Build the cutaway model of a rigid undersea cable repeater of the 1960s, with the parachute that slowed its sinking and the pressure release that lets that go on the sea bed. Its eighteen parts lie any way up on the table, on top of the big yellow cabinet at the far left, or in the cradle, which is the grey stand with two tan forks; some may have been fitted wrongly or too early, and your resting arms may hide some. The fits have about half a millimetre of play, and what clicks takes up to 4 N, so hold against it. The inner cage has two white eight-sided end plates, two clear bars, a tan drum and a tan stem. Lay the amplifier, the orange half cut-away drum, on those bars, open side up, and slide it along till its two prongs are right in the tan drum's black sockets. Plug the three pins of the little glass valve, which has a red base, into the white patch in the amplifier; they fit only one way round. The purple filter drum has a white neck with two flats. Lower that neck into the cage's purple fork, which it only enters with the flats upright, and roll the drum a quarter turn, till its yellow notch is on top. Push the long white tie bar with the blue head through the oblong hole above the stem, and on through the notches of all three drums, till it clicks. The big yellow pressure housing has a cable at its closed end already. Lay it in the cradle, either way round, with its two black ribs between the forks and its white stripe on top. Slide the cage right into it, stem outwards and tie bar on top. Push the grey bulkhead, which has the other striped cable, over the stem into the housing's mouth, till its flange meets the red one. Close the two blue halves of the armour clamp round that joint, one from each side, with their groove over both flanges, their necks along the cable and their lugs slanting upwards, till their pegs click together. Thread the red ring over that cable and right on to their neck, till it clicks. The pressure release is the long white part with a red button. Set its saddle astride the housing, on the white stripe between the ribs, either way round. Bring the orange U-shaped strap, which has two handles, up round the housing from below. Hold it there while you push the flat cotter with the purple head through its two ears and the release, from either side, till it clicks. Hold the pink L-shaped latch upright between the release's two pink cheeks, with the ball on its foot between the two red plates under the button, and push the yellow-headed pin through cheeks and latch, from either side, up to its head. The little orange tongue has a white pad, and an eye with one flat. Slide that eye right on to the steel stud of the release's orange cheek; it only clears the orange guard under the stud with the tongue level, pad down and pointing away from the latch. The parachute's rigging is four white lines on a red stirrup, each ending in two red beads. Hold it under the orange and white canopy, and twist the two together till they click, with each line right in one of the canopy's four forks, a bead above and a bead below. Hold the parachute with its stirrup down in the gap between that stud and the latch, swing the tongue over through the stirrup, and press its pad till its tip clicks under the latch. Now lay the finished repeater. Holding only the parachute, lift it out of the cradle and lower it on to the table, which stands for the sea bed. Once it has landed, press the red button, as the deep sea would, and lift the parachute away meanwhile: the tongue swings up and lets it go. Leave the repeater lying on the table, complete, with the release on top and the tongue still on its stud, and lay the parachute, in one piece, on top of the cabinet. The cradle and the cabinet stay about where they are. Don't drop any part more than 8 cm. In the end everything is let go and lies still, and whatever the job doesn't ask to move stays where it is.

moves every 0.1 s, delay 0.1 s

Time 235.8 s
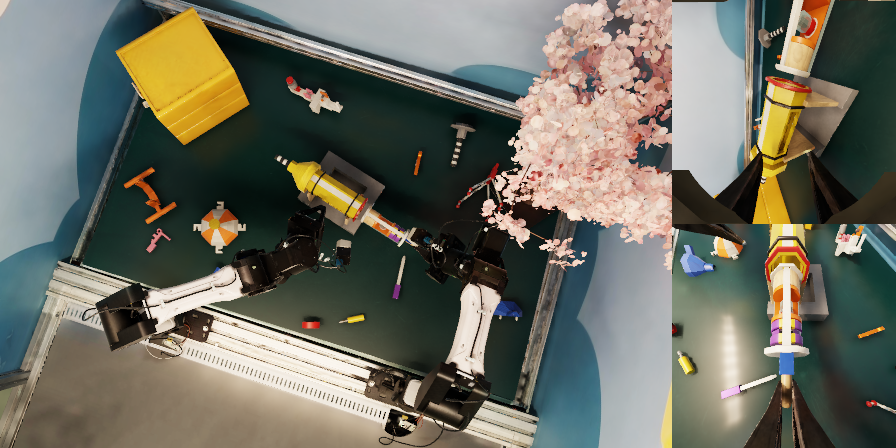C583 R547820283440571537553501584010 L492811300547556569490580441050

L500506499
L500506498
L500506498
L500506498
L500503499
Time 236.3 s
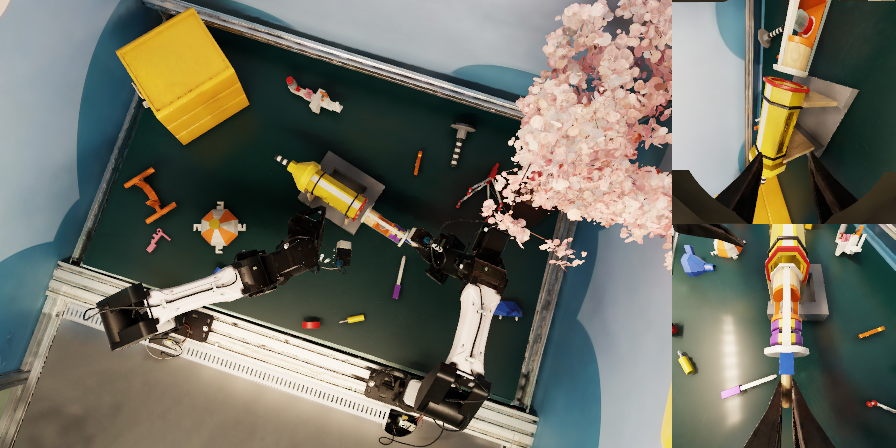C583 R547820283440571537553501584010 L492812299547555569489581442050

hold
hold
hold
hold
hold
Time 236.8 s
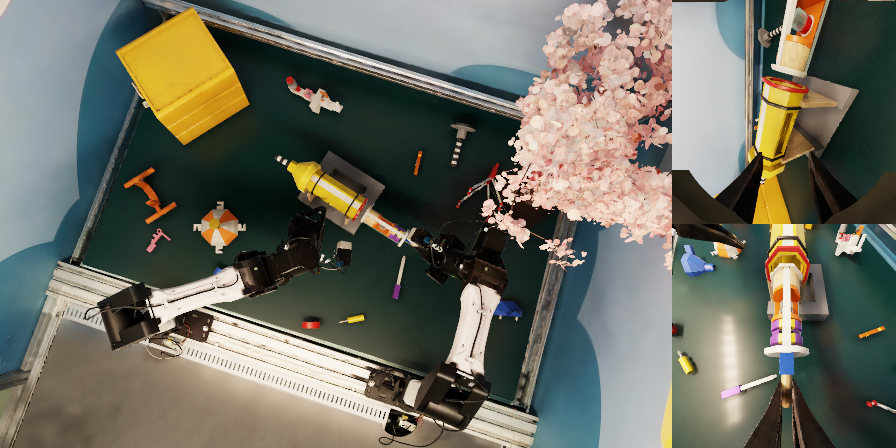C583 R547820283440571537553501584010 L493813299547555570490582443050

R498500502
R495500504499501499490
R495500504
R494500505
R492500506
R493500506
R493501507
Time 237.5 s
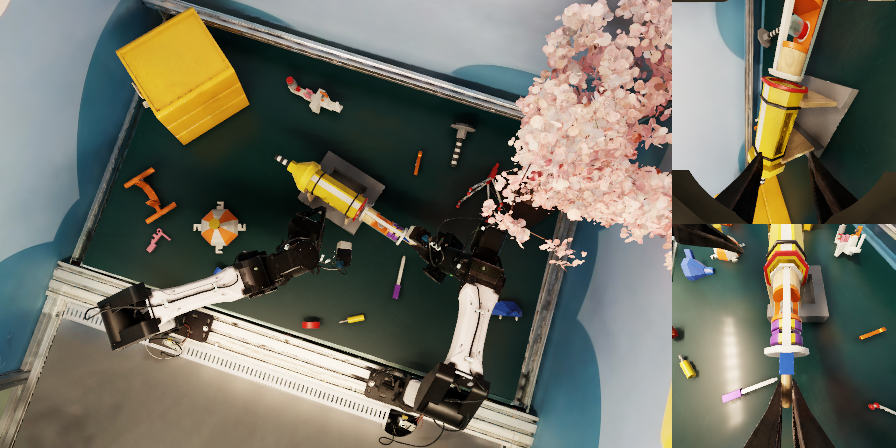C583 R545819284440571537554502584010 L493813299547555570490582443050

R494501507
R494501507
R496501505
R498501504
R499501504
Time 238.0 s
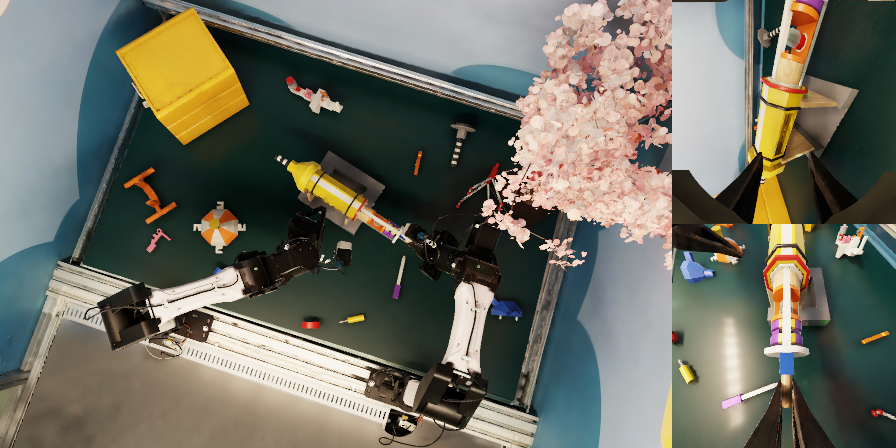C583 R543819285440571537555503584010 L493813299547555570490582443050

R499501504
R499501504
R499500503
R500500502
hold
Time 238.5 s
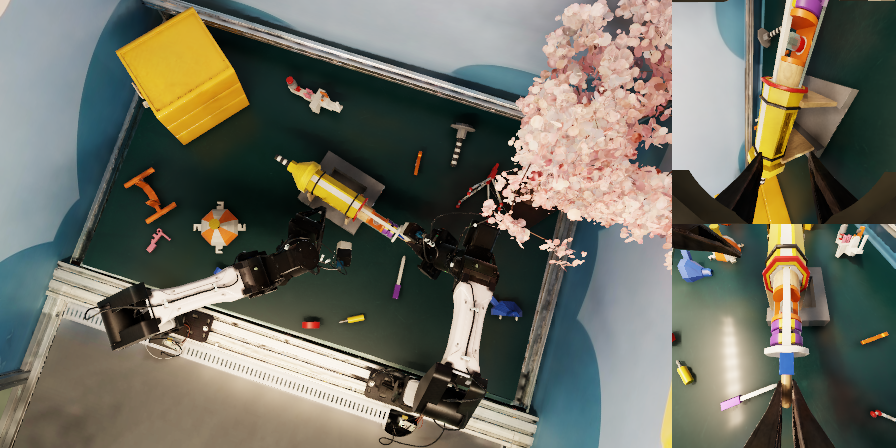C583 R543820286441572537555502584010 L493813299547555570490582443050

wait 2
R494500506
R487499510
R480499515
R478499516
R477500517
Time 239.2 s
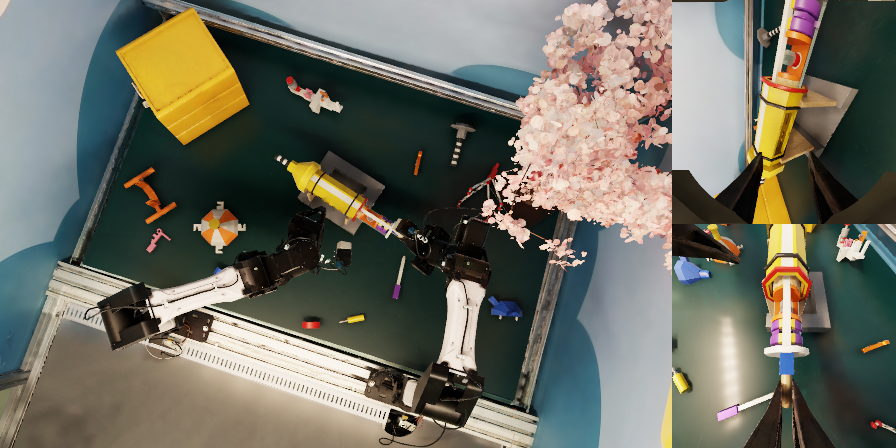C583 R538819289441572537554501584010 L492813299546555570490581443050

R477500517
R484500513
R485501513
R486502513
R484502515
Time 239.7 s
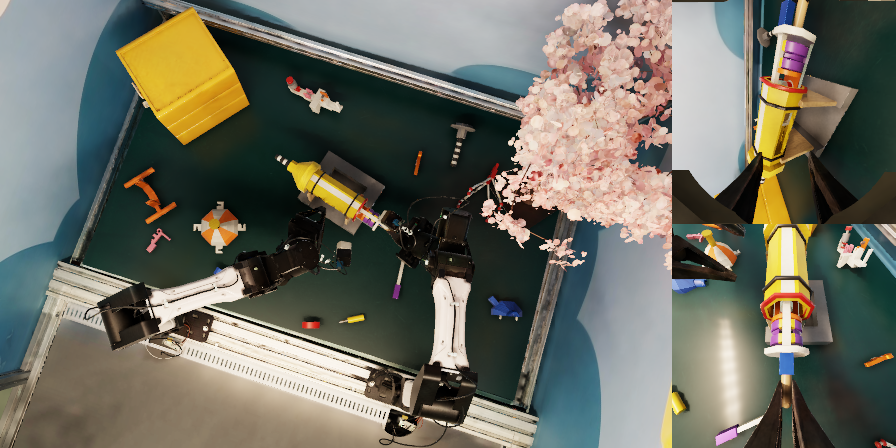C583 R531819293443573538555500583009 L492813299546555570489581443050

R488502513
R490502512
R491502511
R490502511
R490502512
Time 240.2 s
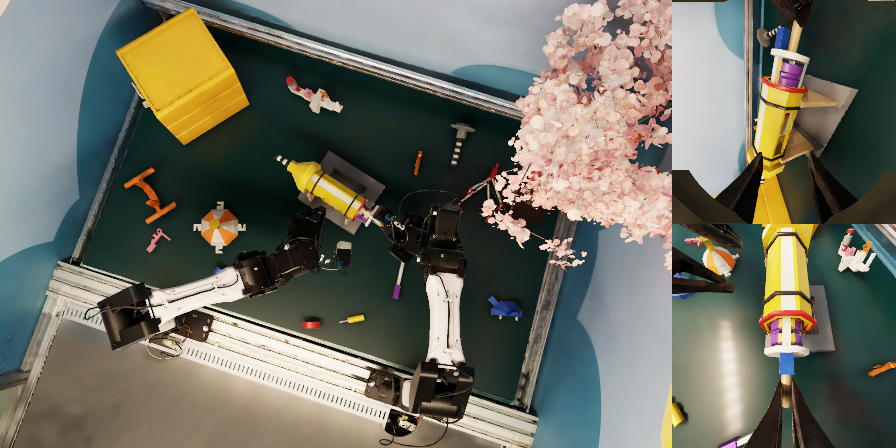C583 R527819295443573538556501583009 L492813299546555570489581443050

R490502512
R489502512
R492502510
R494502509
R496502508
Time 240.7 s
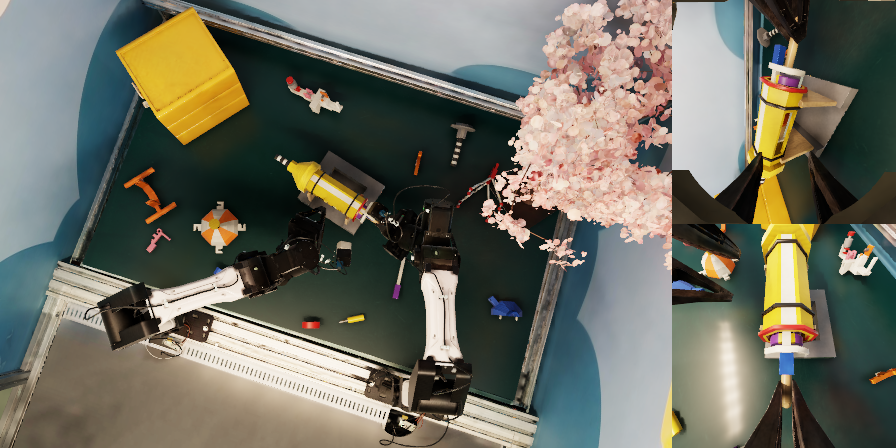C583 R525819297443573538556501583010 L492813299546555570489581443050

R497502508
R497502507
R497502507
R498502506
R499501504
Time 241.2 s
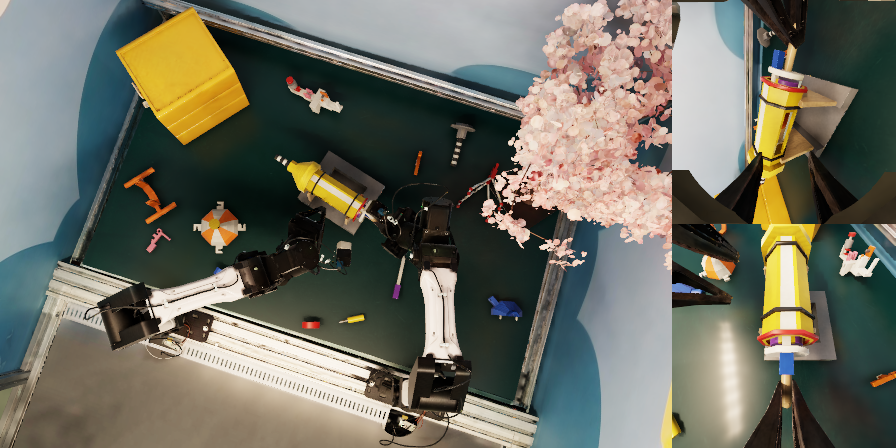C583 R524819297442573537555501583010 L492813299546555570489581443050

R501501502
R501501502
R501501502
hold
hold
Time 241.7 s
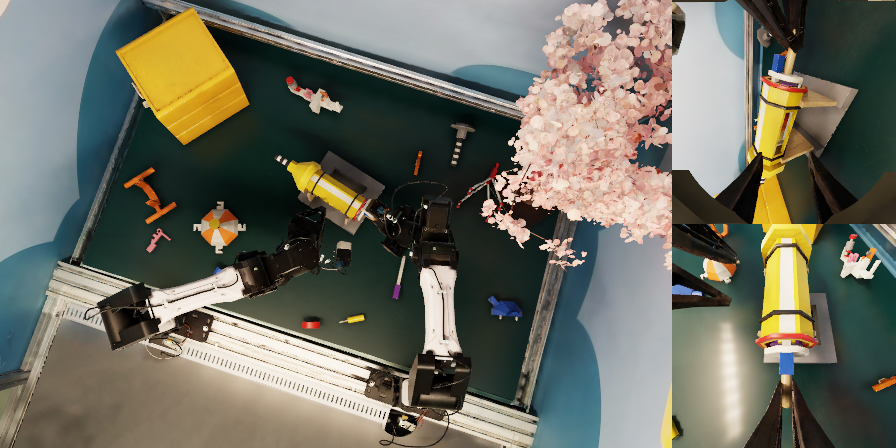C583 R523819298441572537555502584010 L492813299546555570490581443050

R502500500
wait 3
R499501502
R496501504
R494501505
R492501506
R491500506
R491500506
R491500506
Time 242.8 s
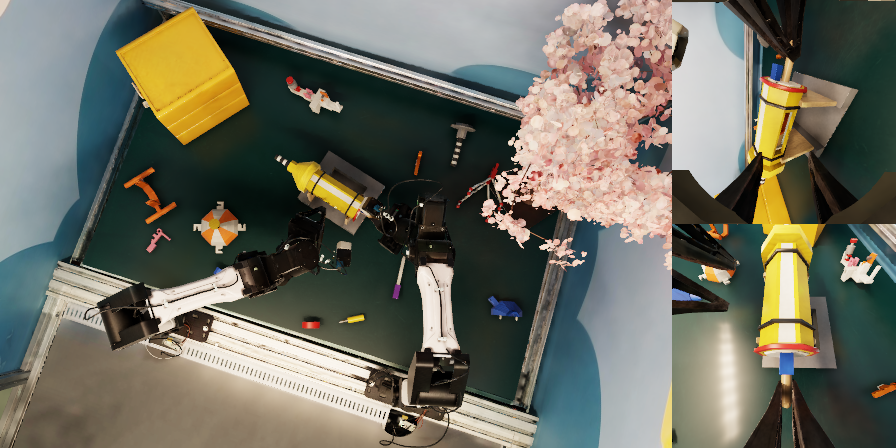C583 R521820300441572537554501584010 L492813299546555570490581443050

R491500506
R494501504
R496501502
R498501501
hold
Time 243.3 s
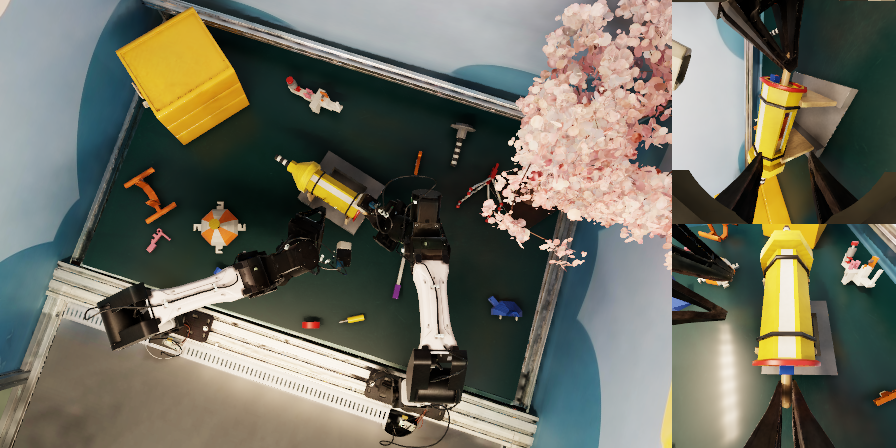C583 R519820302441572537554501584010 L492813299546555570490581443050

hold
R496500503500501501490
R494500505
R495501504
R494500504
R494500505
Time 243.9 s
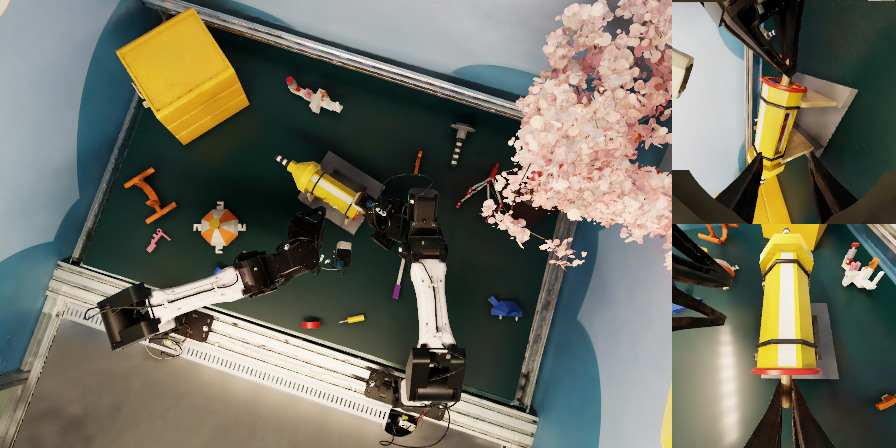C583 R517820302441572537554501584010 L492813299546555570490581443050

R493500505
R493498505501499500490
R494496504502499501490
R496496503
R496496503
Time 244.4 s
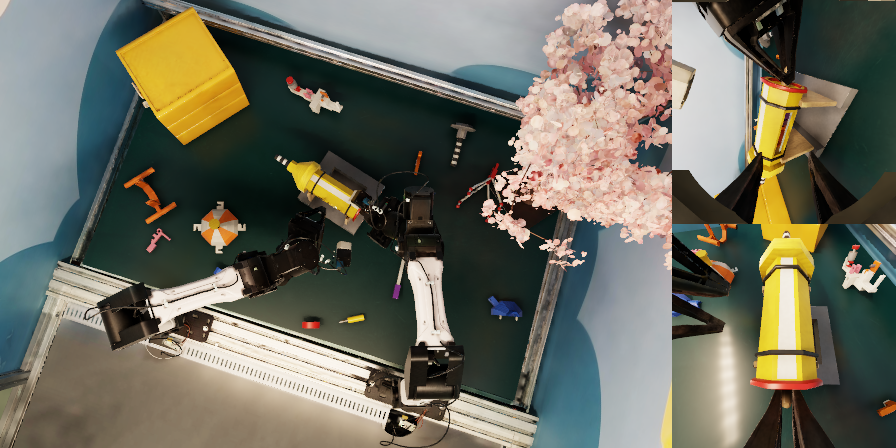C583 R516820304441571537554501584010 L492813299546555570490581443050

R496496503
R496496503
R496496503
R496497503
R496497503
R496497503
R496497503
R496497503
R498498502501500500490
R500500501500500500490
R500500501500500500514
R500500501500500500514
R500500501500500500512
R501504497
R501504497
R501504497
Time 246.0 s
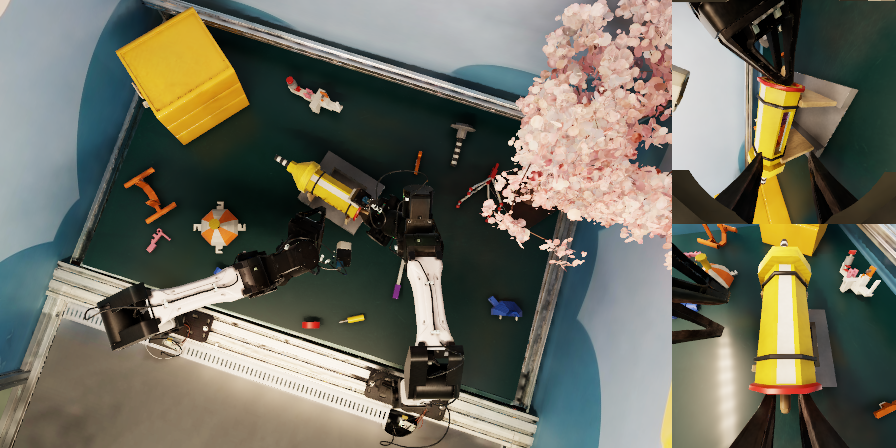C583 R515819305441571538554500584022 L492813299546555570490581443050

R501504497
R501504497
R501504497
R501503497
R501503497
R501503497
R501503497
R501503497
R501503497
R501503497
R501503497
R501503497
R501502498
R501502499
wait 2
R506492496
R513484492
R514466492
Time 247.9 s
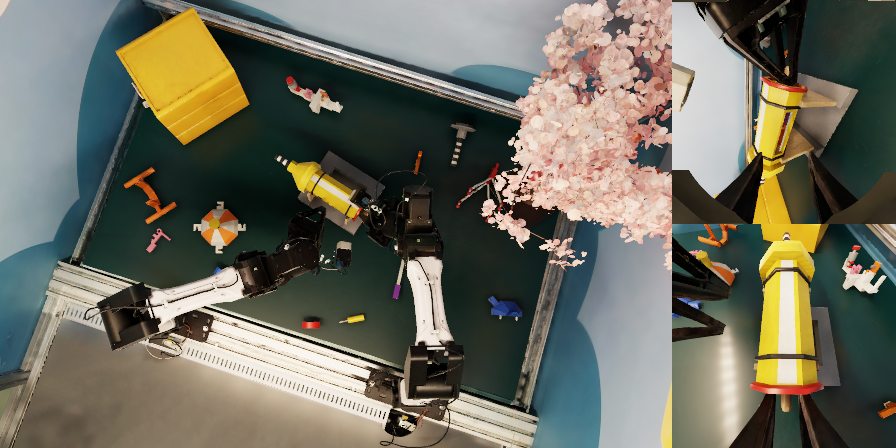C583 R515820304441571537554501584022 L492813299546555570490581443050

R514446496
R512428505505503499500
R511423507504505499500
R519448513501511498500
R526474520498517497500
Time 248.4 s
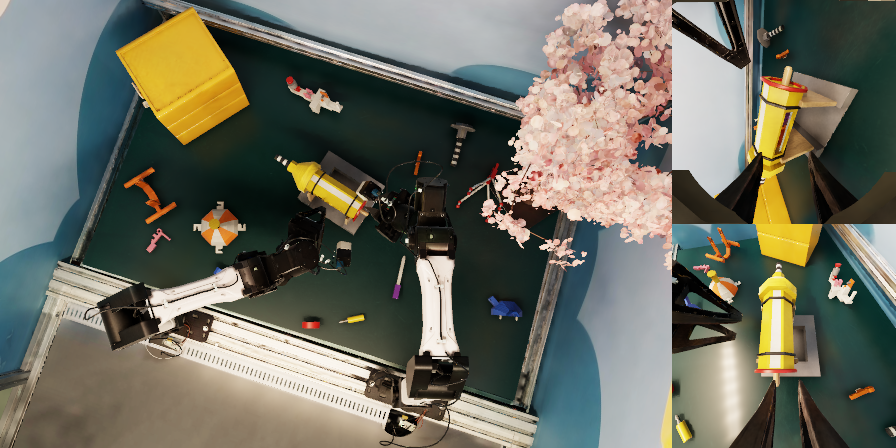C583 R520803306441571539556500583022 L492813299546555570490581443050

R527498519495518497500
R530512525494519496500
R532514531495521496500
R531508532498520496500
R534505536501521496505
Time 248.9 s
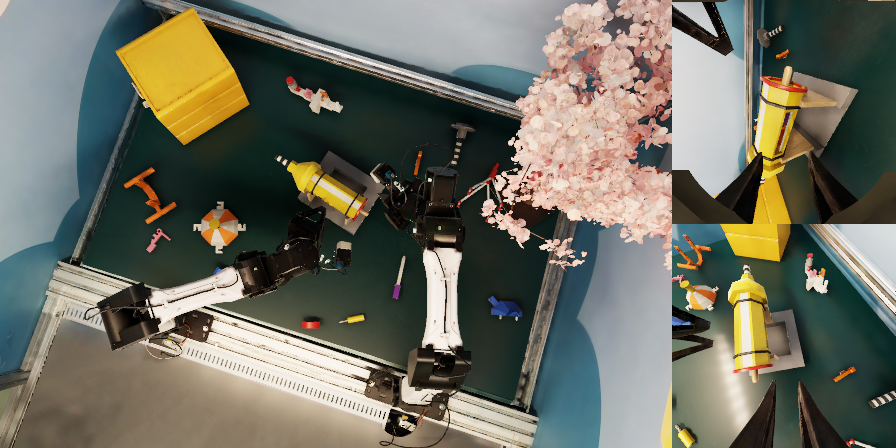C583 R527803312449575543568504573022 L492813299546555570490581443050

R536503538503522496505
R534501536504520496500
R536502537504521496500
R538502538504522496500
R535499535505520496500
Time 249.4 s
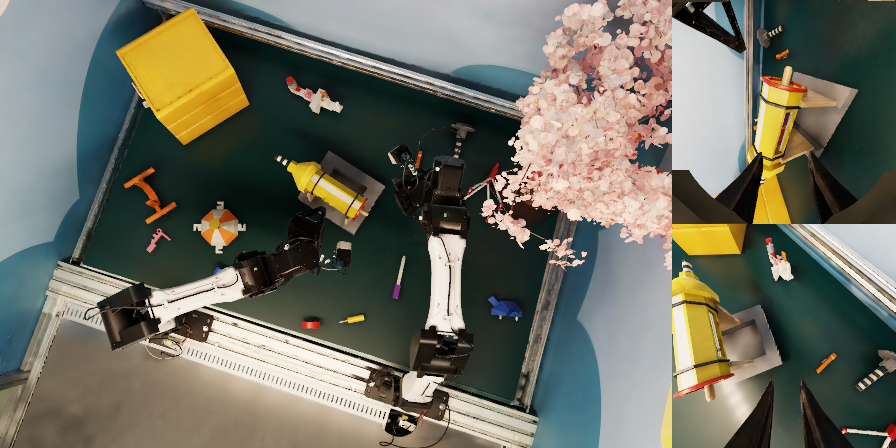C583 R537810323462578550583505555027 L492813299546555570490581443050

R538501535505522496500
R540502535505523497500
R537498532506521497500
R540499533506522497500
R542500534507523497500
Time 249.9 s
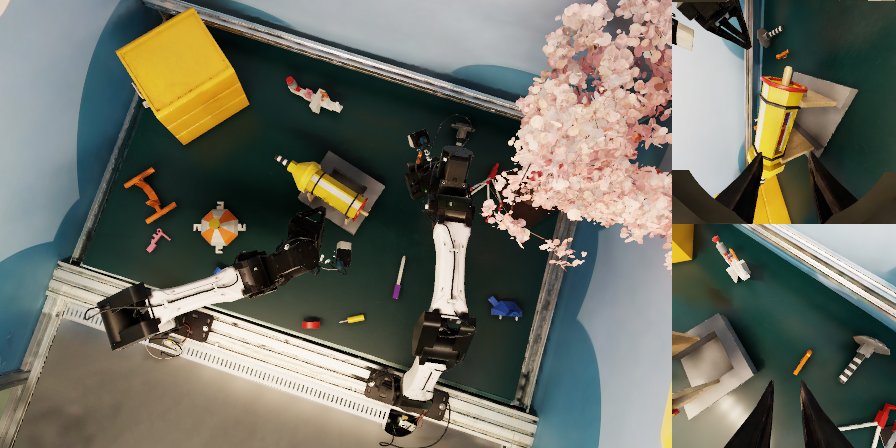C583 R548817332475579556593504536027 L492813299546555570490581443050

R537496531507520497500
R540499531508522497500
R544499531508524497500
R538495528508521497500
R542496529509522498500
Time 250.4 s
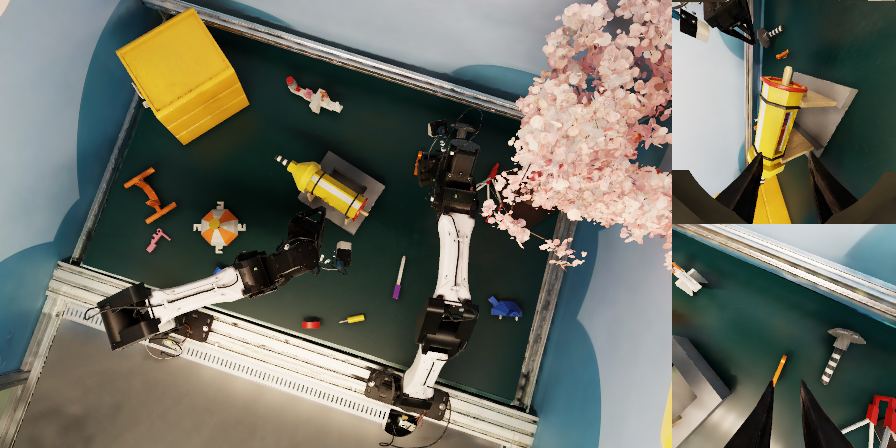C583 R559823340488578561599502516027 L492813299546555570490581443050

R545497528509524498500
R539494525509520498500
R543497525510522498500
R542498524510522498500
R539495523510520497500
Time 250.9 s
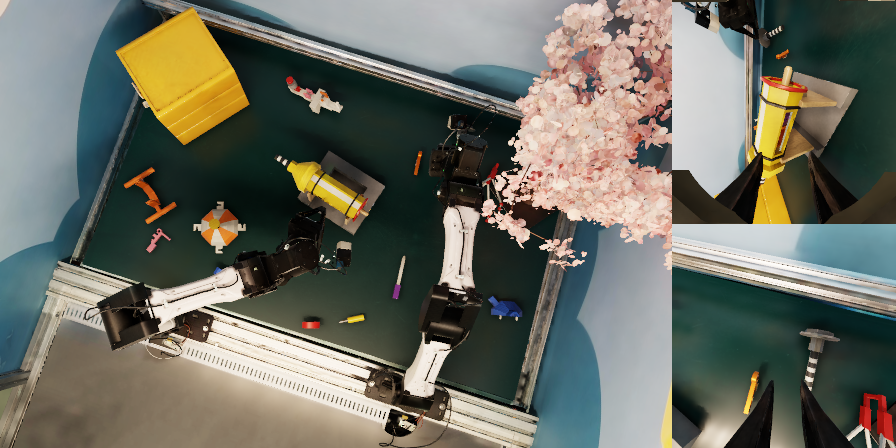C583 R569828345501577564600503495027 L492813299546555570490581443050

R532499519509516497500
R524500515508512497500
R520500514508509497500
R517503511507508497500
R516507508505507497500
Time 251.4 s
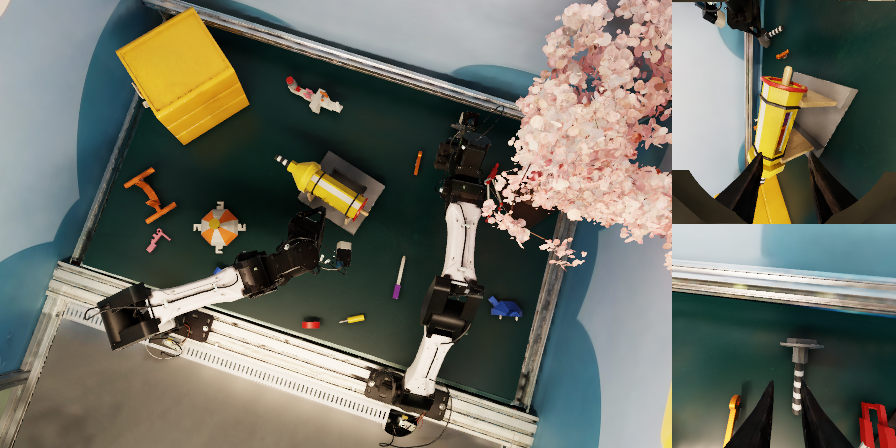C583 R575832349509573567599504484027 L492813299546555570490581443050

R516508506504507497500
R516506506504507497500
R516505506504507497500
R515504506504507497500
R515504505504506497500
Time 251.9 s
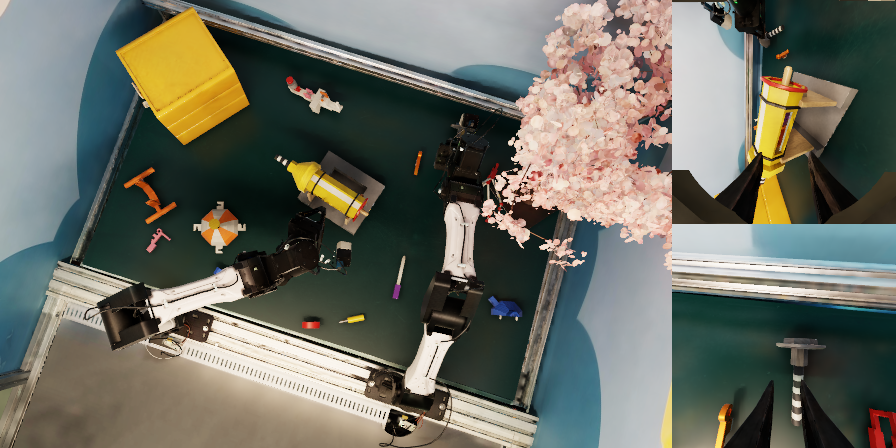C583 R576836350510573568598504482027 L492813299546555570490581443050

R514502505504506497500
R514499504503505497500
R514497505503505497500
R513496504503505497500
R513496505503505497500
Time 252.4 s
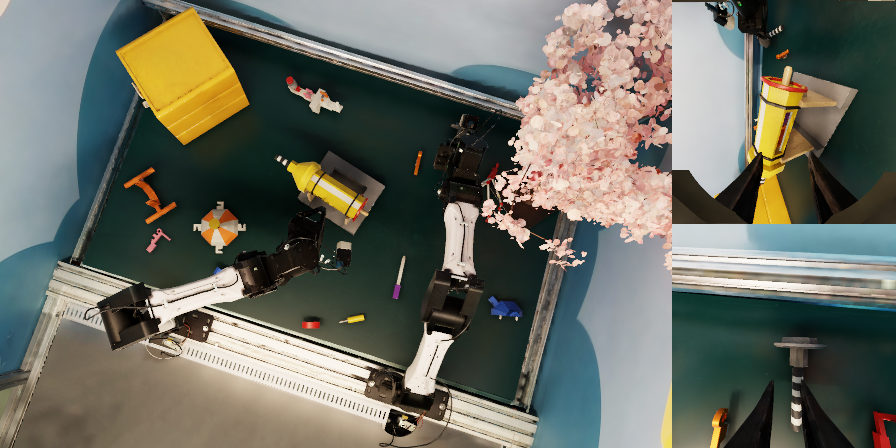C583 R577838350511573568598504481027 L492813299546555570490581443050

R513496505503505497500
R512496504503505498500
R509495503503504499500
R505494503503502499500
R501494503
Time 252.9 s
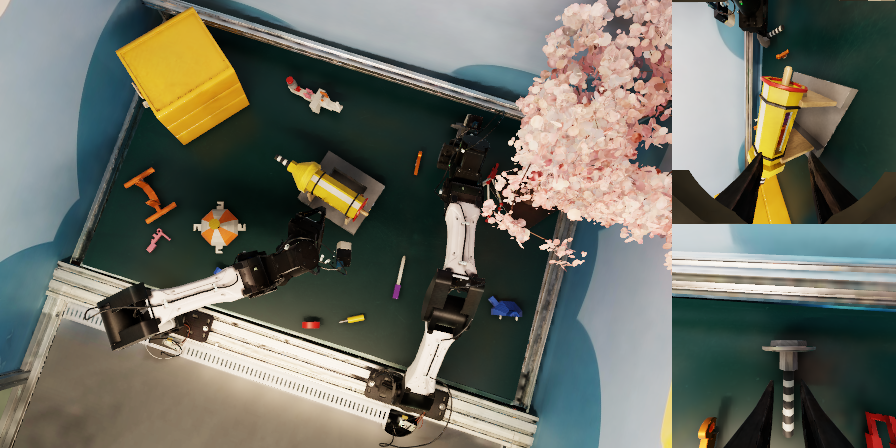C583 R580838351515571569597502477027 L492813299546555570490581443050

R499496502
R498498501
R498498500
R498498500
R498498500
R498498500
R498498500
R498498500
R498499500
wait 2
R499504504499499500518
R499509508499499499518
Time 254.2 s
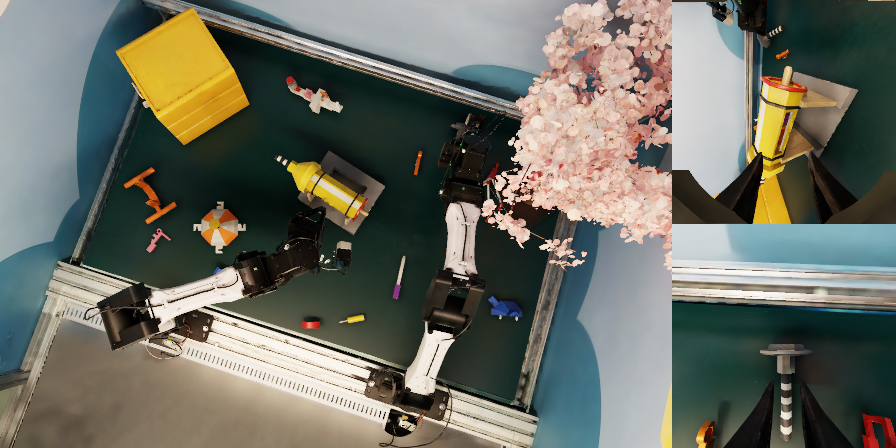C583 R580837351516570569597502476027 L492813299546555570490581443050

R500512511499499499510
R500515508
R499518506497499500500
R499516505497499500500
R499514507
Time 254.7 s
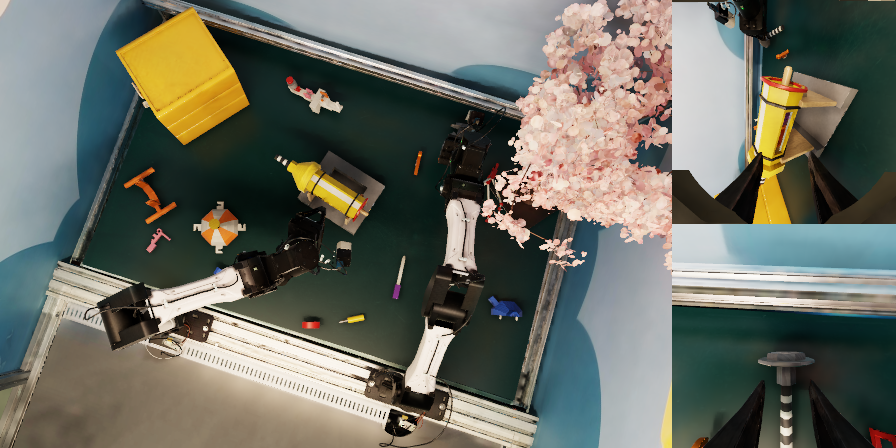C583 R581839354516569570597502476045 L492813299546555570490581443050

R499515506
R499516506
R499516504497499500500
R498515502497499500500
R497512500497499500500
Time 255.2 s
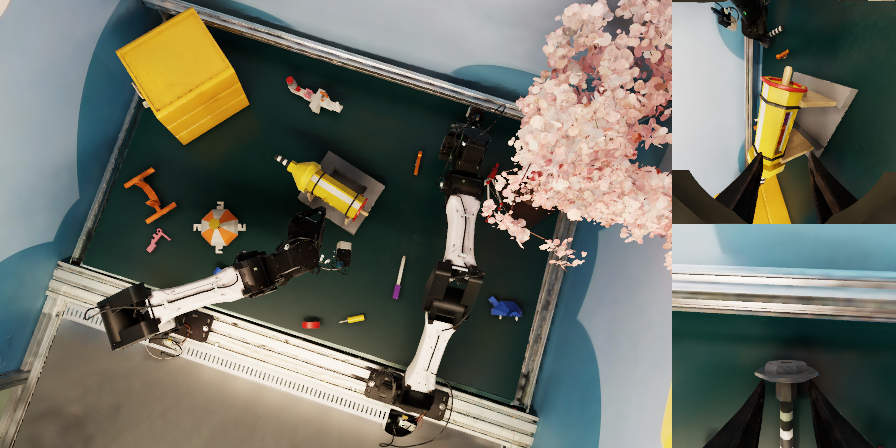C583 R582840357516569571597502476045 L492813299546555570490581443050

R498510500497499500500
R498510500
R498510500
R497510499
R497508498
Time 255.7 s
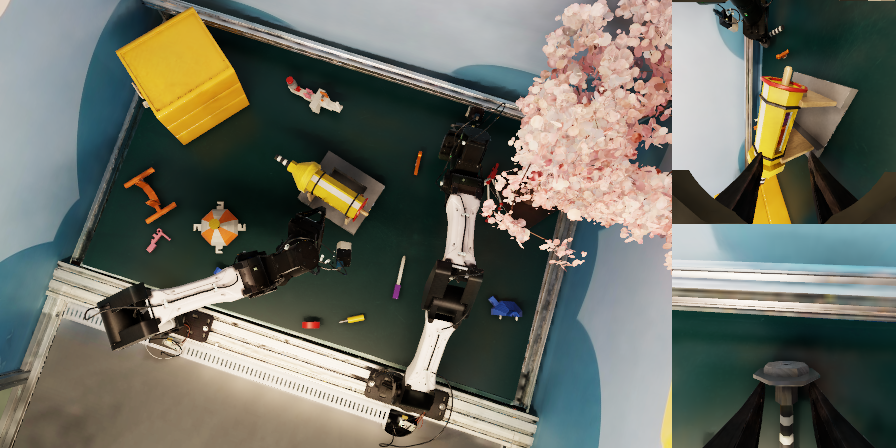C583 R582841357516569570597502476045 L492813299546555570490581443050

R498503499
R498499501
R498498502
R499498502
hold
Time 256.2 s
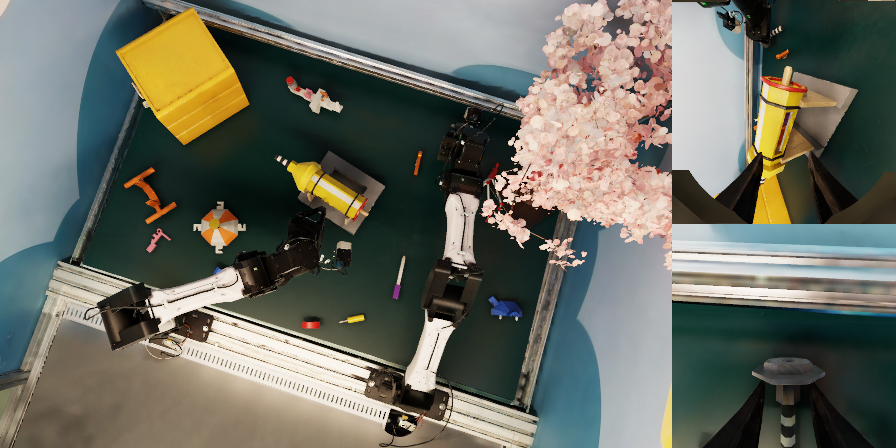C583 R581843357516571569597501477045 L492813299546555570490581443050

hold
hold
hold
R500500500500500500460
R501500500500500500460
R500500500500500500476
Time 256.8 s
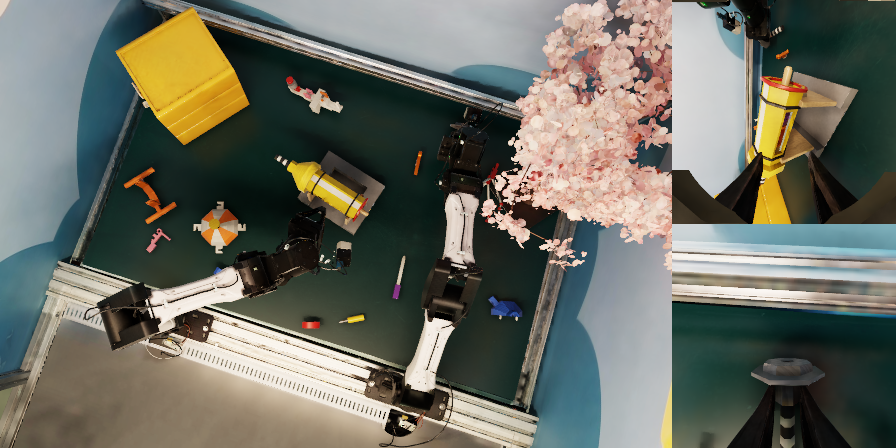C583 R581844357516571569597501477023 L492813299546555570490581443050

R501499500500500500479
R501499500500500500479
R501499500500500500479
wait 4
R500488499
R499477499
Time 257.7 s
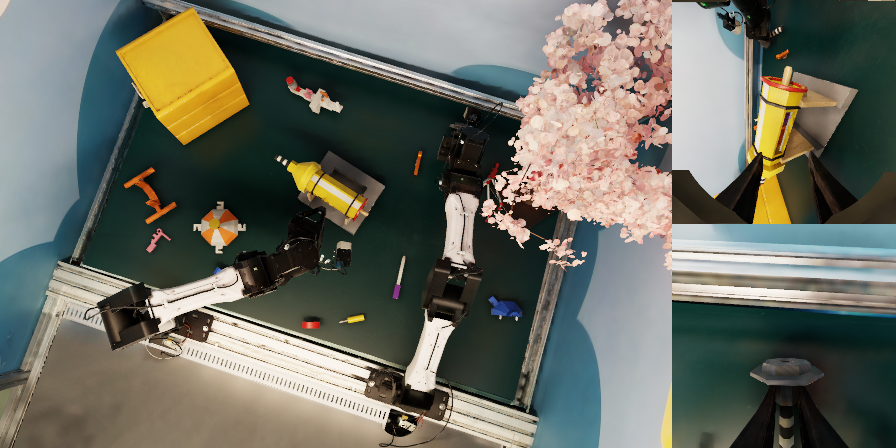C583 R581844357516571568597501477022 L492813299546555570490581443050

R491467492497494499490
R482459485495488497490
R473456476493482496490
R467448471494479496490
R472451478498483497490
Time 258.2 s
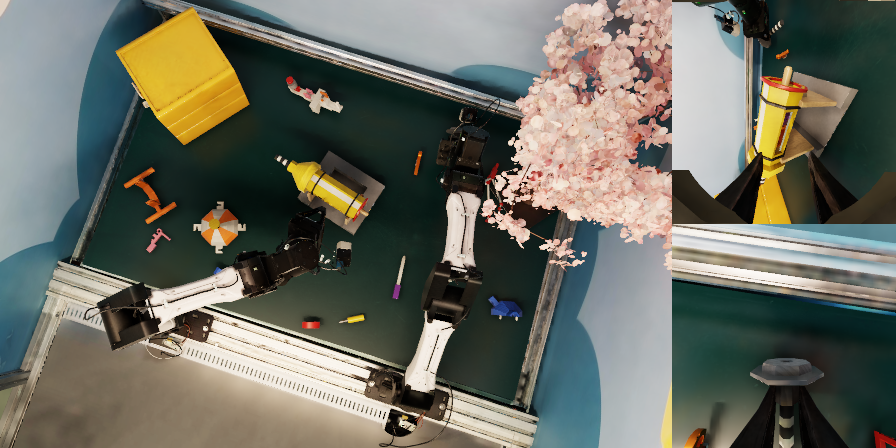C583 R578840353511577563599497486022 L492813299546555570490581443050

R470457475498482497490
R470467470496480498490
R474478471494483498490
R471474469495482499490
R469470466496480498490
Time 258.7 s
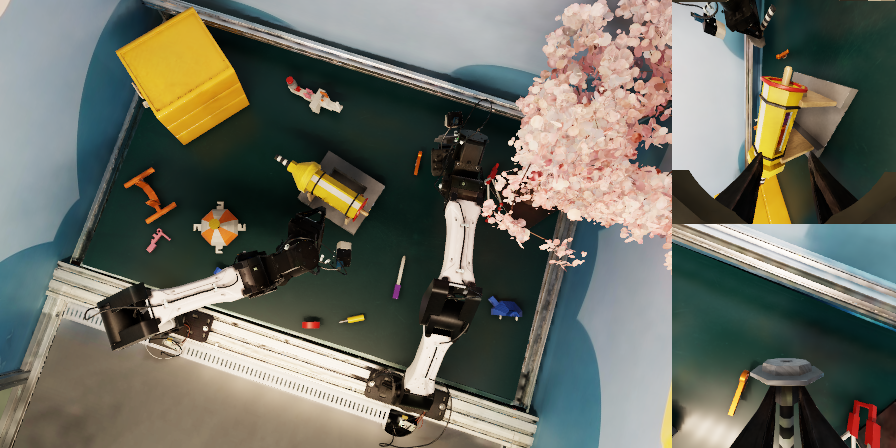C583 R569830345501581559600494508022 L492813299546555570490581443050

R471471469497483499490
R470469466497481499490
R469471464497480500490
R472477465497483500490
R471479462497481501490
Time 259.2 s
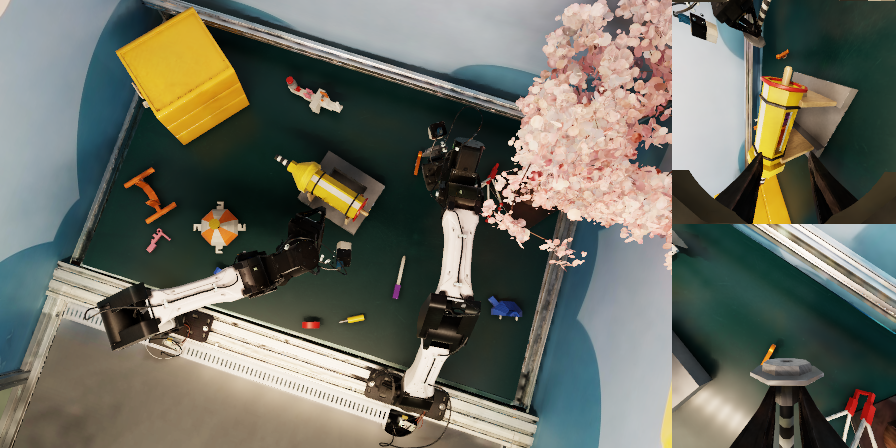C583 R561824335491584553596493528022 L492813299546555570490581443050

R469479459497480501490
R472481462498482501490
R470481460498481501490
R468482457499479502490
R471485460498481502490
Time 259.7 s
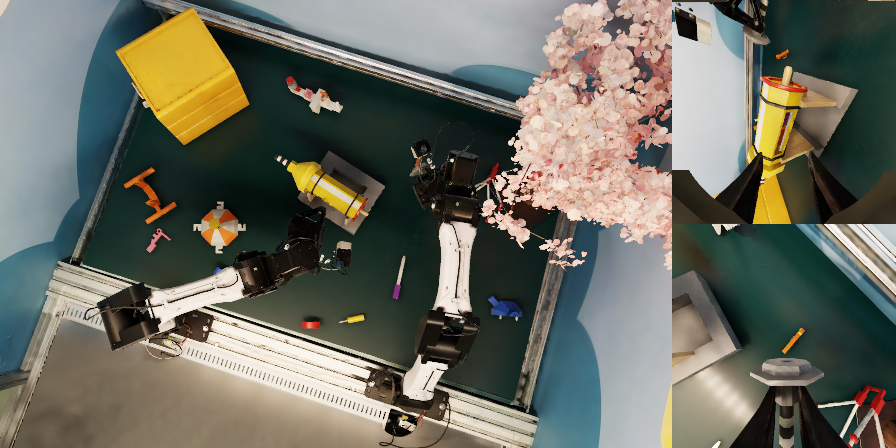C583 R553822324481587546588494548022 L492813299546555570490581443050

R470487457498481503490
R470488456499480503490
R471490456499481503490
R471489454499481504490
R470489453500480505490
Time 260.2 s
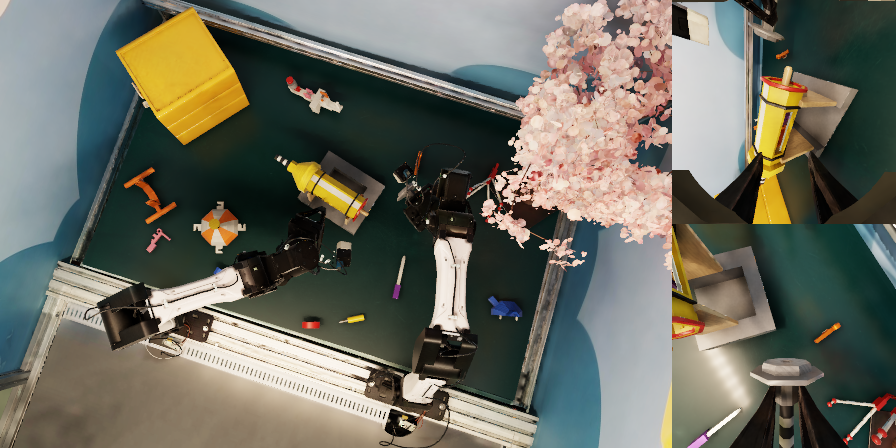C583 R545821311471588538576496565022 L492813299546555570490581443050

R473491457500483505490
R474491459500483505490
R476491463500485505490
R480492468500488505490
R478493474499490505490
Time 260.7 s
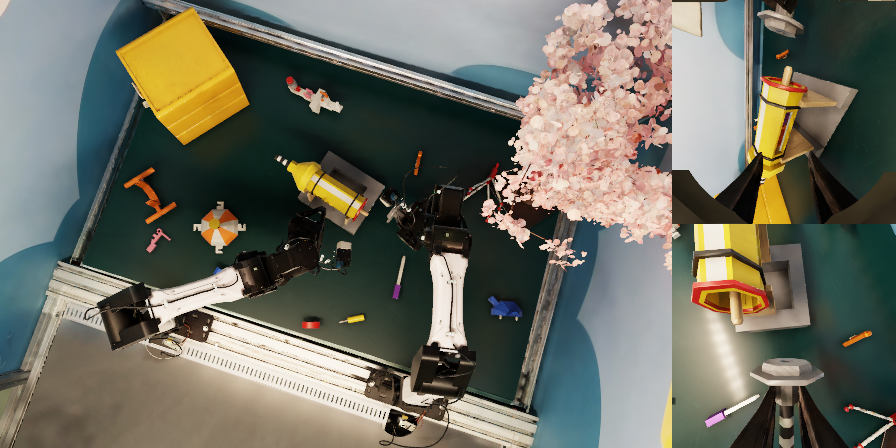C583 R539820301464587532563498577022 L492813299546555570490581443050

R476494480500492504490
R475495483499493504490
R478495486499495504490
R482493490500497504490
R485494492500498504490
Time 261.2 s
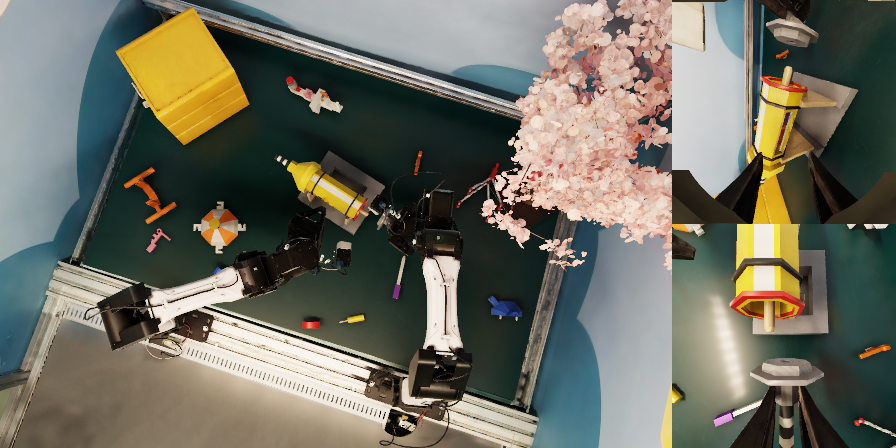C583 R532821297460587528556499583022 L492813299546555570490581443050

R485494494500499504490
R485495495500499504490
R486495495499500504490
R489496495499500504490
R491496494499501504490
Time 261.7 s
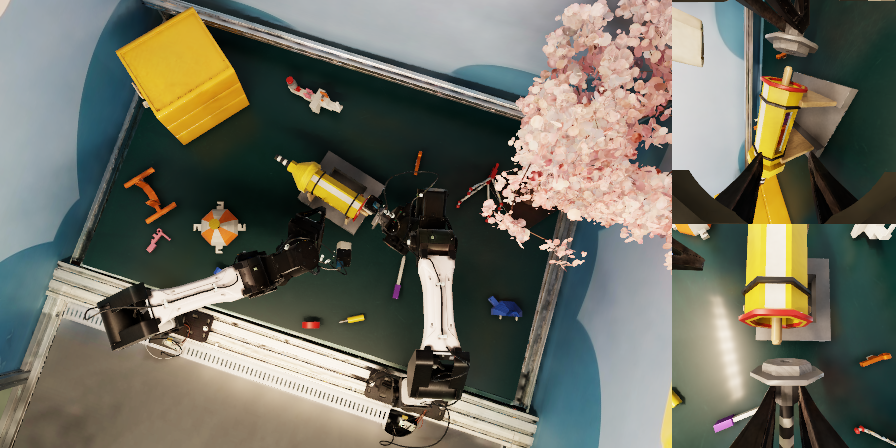C583 R529821298459587528554498584022 L492813299546555570490581443050

R493496494499501504490
R493496493498501504490
R493497492498500503490
R493497492498500503490
R494497492498500503490
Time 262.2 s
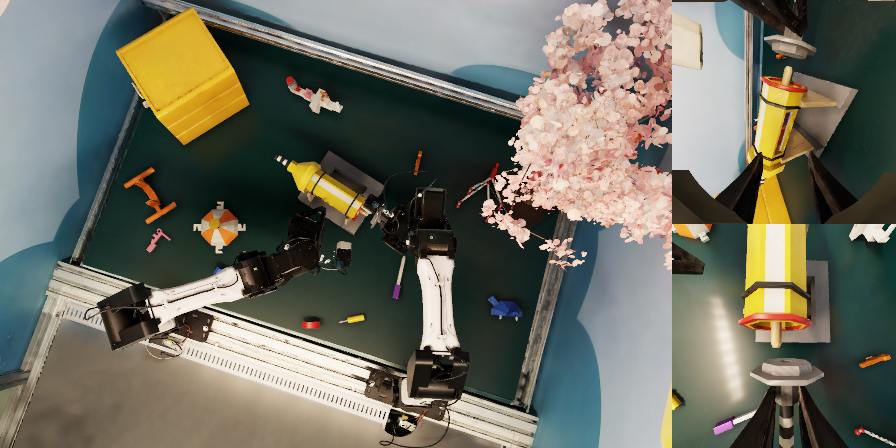C583 R529820298459587529554498584022 L492813299546555570490581443050

R495497493498500503490
R498498493
R499497495
R500497496
R500497499
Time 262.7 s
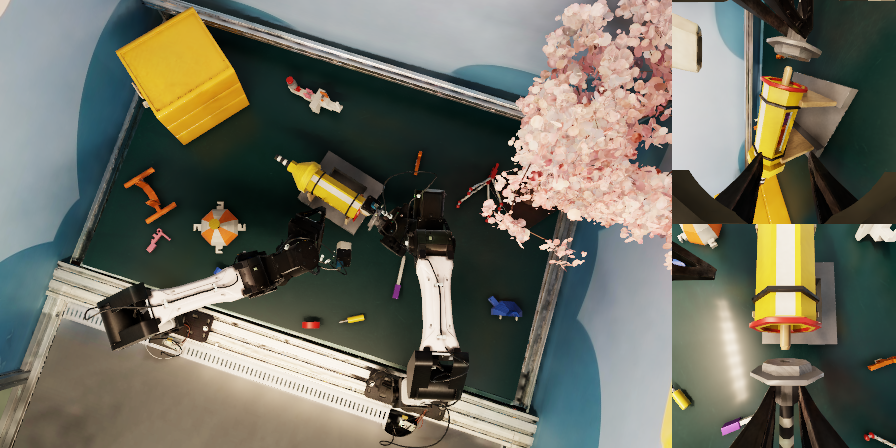C583 R527820296456586527554502584022 L492813299546555570490581443050

hold
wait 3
R498501502
R495501504
R492501506
R490501508
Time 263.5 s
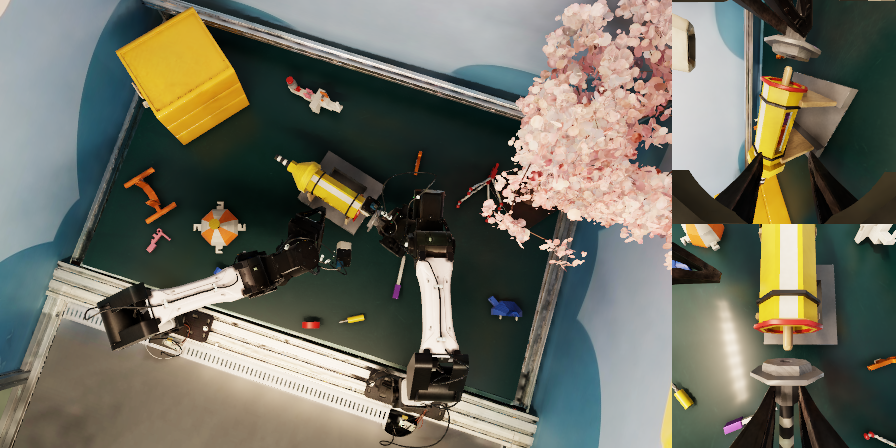C583 R526819296456586527554502584022 L492813299546555570490581443050

R491501510
R493501513
R496501514
R496502516
R493503516
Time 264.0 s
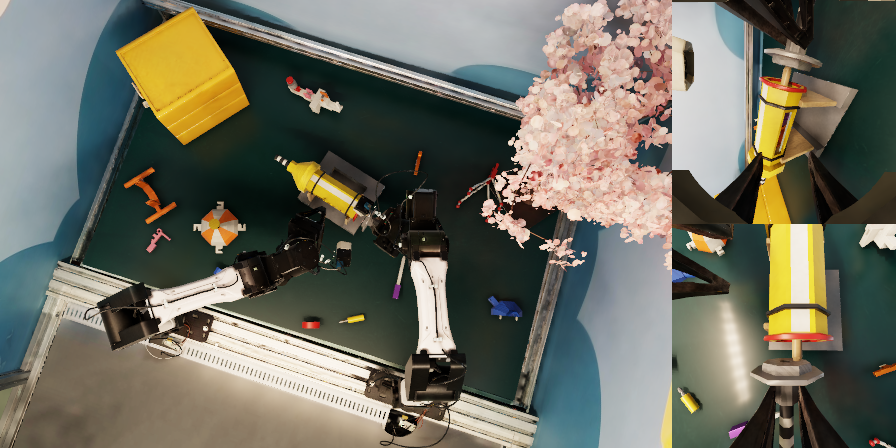C583 R523819296456586526554503584022 L492813299546555570490581443050

R493503517
R493502517503500500490
R493502517504499500490
R493502518504499500490
R494502518504499500490
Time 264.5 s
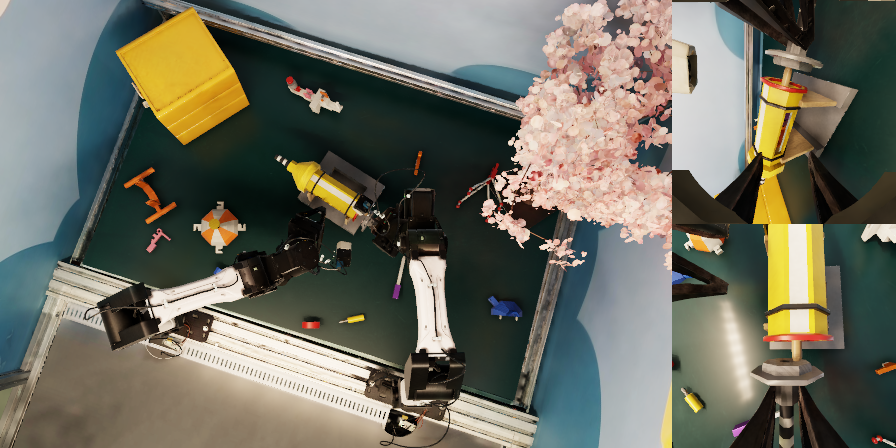C583 R523819296457587525556504583022 L492813299546555570490581443050

R494502518504499500490
R494502517505498500490
R493501517506498501490
R493501517506498501490
R495501512504499500490
R498500504501500500490
R500500500
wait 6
